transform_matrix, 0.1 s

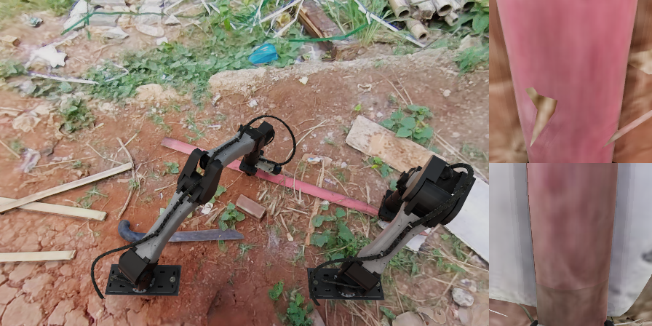R 250 -498 32, 0 -1 -100, -90 44 0, 37. L 429 -20 25, 6 -1 -100, -94 35 -5, 43. Camera -116 -10 1044, 49 2 -87, 2 -100 -1
right matrix: -0.438 -0.899 -0.002 0.250 -0.899 0.438 -0.014 -0.498 0.014 -0.005 -1.000 0.032; gripper: 0.037
left matrix: -0.350 -0.935 0.055 0.429 -0.937 0.350 -0.007 -0.020 -0.013 -0.054 -0.998 0.025; gripper: 0.043

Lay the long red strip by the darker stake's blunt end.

right matrix: -0.620 -0.783 -0.041 0.231 -0.782 0.621 -0.043 -0.509 0.059 0.005 -0.998 0.048; gripper: 0.000
left matrix: -0.342 -0.939 0.036 0.425 -0.940 0.342 0.000 -0.018 -0.012 -0.034 -0.999 0.020; gripper: 0.000
